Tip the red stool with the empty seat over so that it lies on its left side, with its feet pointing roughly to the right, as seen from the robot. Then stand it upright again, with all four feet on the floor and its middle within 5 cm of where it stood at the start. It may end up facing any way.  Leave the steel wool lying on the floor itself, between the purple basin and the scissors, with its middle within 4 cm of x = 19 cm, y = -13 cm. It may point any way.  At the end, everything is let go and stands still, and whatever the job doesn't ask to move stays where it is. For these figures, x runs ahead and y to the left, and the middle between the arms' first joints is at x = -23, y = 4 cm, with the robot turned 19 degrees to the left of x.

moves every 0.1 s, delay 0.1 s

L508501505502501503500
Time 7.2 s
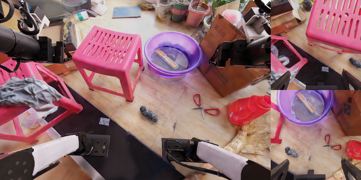C564 R572574311503589546600500493092 L429573317504587549600499494092

L516502509503503507500
L526502514506504512500
L530500516508504515500
L521498511507501513500
L518497511507499514500
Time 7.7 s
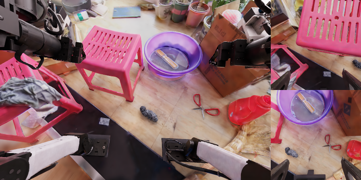C564 R572574311503589546600500493092 L442576323499585553598511483092

L521498515509499515500
L521499516508500514500
L520503517507500516500
L523502520508500517500
L521501518507501516500
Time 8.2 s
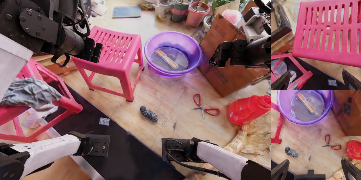C564 R572574311503589546600500493092 L453576329490578562594528480092

L521501518508501517500
L524499520510501517500
L522499518509502516500
L522501518508502517500
L525499519509503518500
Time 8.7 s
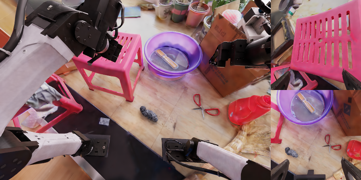C564 R572574311503589546600500493092 L466578337480569570585547478092

L524498517508503517500
L525497518508503518500
L528493521510504518500
L527489520510504516500
L527488519510504517500
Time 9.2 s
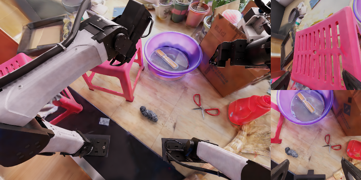C564 R572574311503589546600500493092 L478582344473558577572565476092

L530486521511505517500
L528486518510505516500
L528489518509505518500
L528488518509504517500
L528488517509504517500
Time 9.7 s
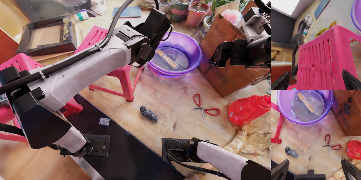C564 R572574311503589546600500493092 L491583352470544585557579479092

L517489510506503513500
L514488508505502512500
L513487508505502510500
L516490509505502509500
L515492507504502509500
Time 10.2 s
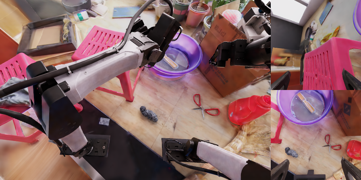C564 R572574311503589546600500493092 L499583357469534589545588482092

L513491506504501507500
L512490505504501506500
L511489505504501505500
L511490505503501505500
L511490505503501505500
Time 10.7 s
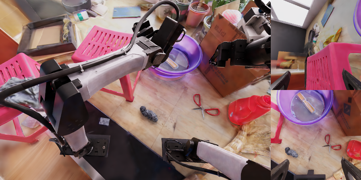C564 R572574311503589546600500493092 L502583359469529591537591484092

L510490504503501503500
L507490502503500502500
L506490501
L505490501
L505490501
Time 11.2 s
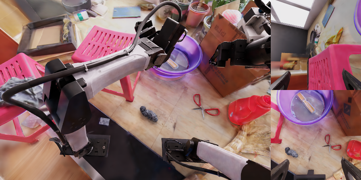C564 R572574311503589546600500493092 L504584360469527591533593484092

L505490501
L504492500
L503496500
hold
hold
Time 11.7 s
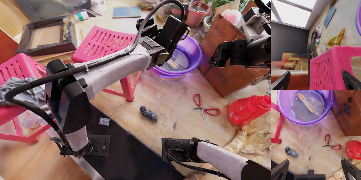C564 R572574311503589546600500493092 L505581360469525592533593486092

hold
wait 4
L500511499
L501523498
L500540496
L499554494496501504500
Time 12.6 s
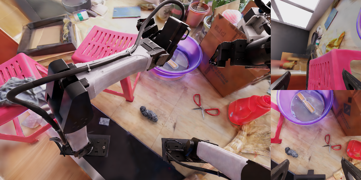C564 R572574311503589546600500493092 L506582360469523592537592489092

L498552494496501504500
L493553494495499505500
L489552494496497506500
L480541496496493507500
L473531497496490509500
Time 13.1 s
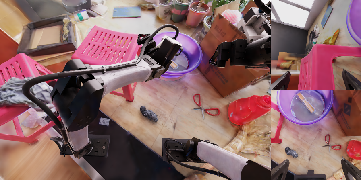C564 R572574311503589546600500493092 L506599359468524592534593488092

L467518498497487509500
L464513498497486509500
L462511501498485508500
L463505504501485506500
L473500505503489503500
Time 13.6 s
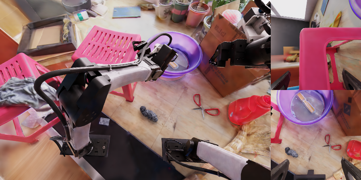C564 R572574311503589546600500493092 L496606358453524585522596485092

L481498504503493501500
L488499502502496500460
L491500502501497500460
L491501501500497500460
L492503501499498500460
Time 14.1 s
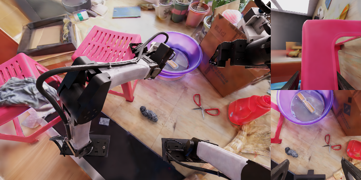C564 R572574311503589546600500493092 L493605359448521583521597489059

L492503501499498500460
L493503502500498500460
L488494504499500497490
L483484505499503495490
L471473508498503492490
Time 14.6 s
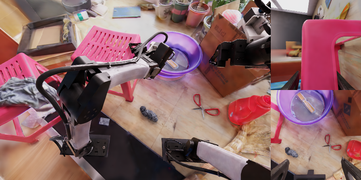C564 R572574311503589546600500493092 L491605359447521582521597489059

L463462508497504489490
L458456508496504486490
L456454507497503487490
L472466502498503491490
L489476500500503495490
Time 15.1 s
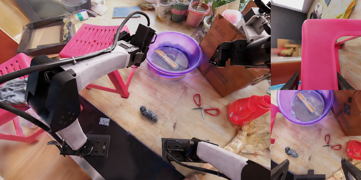C564 R572574311503589546600500493092 L473594364450533580536592484058

L501483498501504498490
L504484498502504498490
L504484497502504498490
L504484497502504499490
L504485497501504499490
L503486497501503499490
